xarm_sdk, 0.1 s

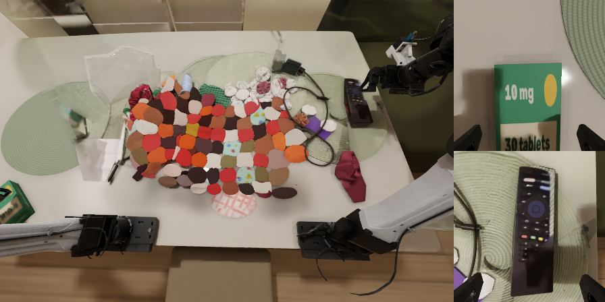R 443 -482 112, 32 -2 -95, -7 -100 0, 94. L 58 691 57, 30 33 -89, 76 -65 2, 94. Camera 54 -8 559, 35 2 -94, 3 -100 -1
right.set_servo_cartesian([443.2, -481.6, 111.8, 180.0, -19.0, -4.2])
right.set_gripper_position(847)
left.set_servo_cartesian([57.9, 690.9, 57.1, 178.9, -26.9, 50.3])
left.set_gripper_position(840)

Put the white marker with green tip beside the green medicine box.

right.set_servo_cartesian([443.2, -481.6, 112.0, 180.0, -19.0, -4.2])
right.set_gripper_position(850)
left.set_servo_cartesian([57.7, 691.1, 88.4, 179.5, -27.4, 50.0])
left.set_gripper_position(850)
